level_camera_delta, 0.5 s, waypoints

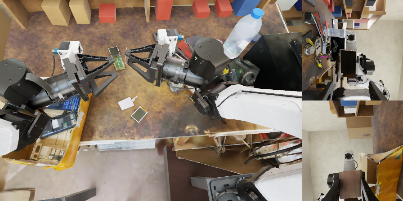R -34 387 267, -95 4 30, 2 100 -5, 34. L -81 380 230, 90 2 44, 1 -100 3, 57. Camera 590, 4 93 37, 100 -4 0

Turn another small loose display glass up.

R500491495505499502497 L502499504501500499501
